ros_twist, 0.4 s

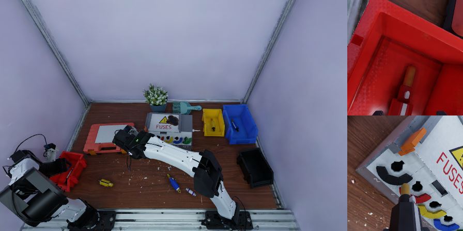R 297 59 189, 68 -7 -73, 50 -69 53, 26. L 218 487 80, 47 -7 -88, 25 -95 20, 45. Camera -117 -69 877, 64 1 -77, 0 -100 -1

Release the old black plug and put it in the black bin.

right_twist: {linear: {x: 0.007, y: -0.135, z: 0.082}, angular: {x: -0.04, y: 0.13, z: -0.10}}
right_gripper: {position: 0.014}
left_twist: {linear: {x: -0.030, y: 0.009, z: 0.136}, angular: {x: 0.00, y: 0.02, z: 0.00}}
left_gripper: {position: 0.045}
